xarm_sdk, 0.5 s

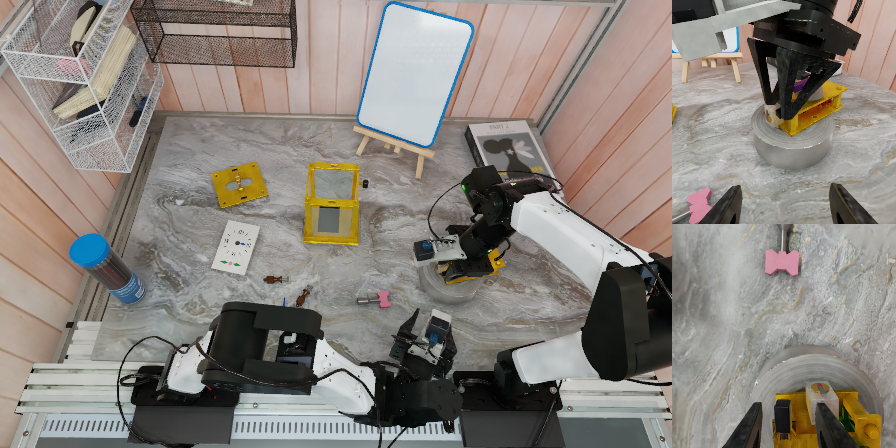R 215 -198 103, -5 30 -95, 98 18 0, 32. L 107 -156 105, 90 -41 -16, -41 -91 0, 56. Camera -151 41 839, 54 -2 -84, 1 -100 2
right.set_servo_cartesian([215.1, -197.7, 103.3, 179.7, -17.8, 100.7])
right.set_gripper_position(294)
left.set_servo_cartesian([106.9, -155.6, 104.6, -179.7, -80.7, -24.5])
left.set_gripper_position(515)

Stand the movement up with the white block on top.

right.set_servo_cartesian([215.0, -207.7, 133.1, 180.0, -17.8, 100.7])
right.set_gripper_position(296)
left.set_servo_cartesian([107.0, -155.4, 104.8, -179.7, -80.7, -24.4])
left.set_gripper_position(499)
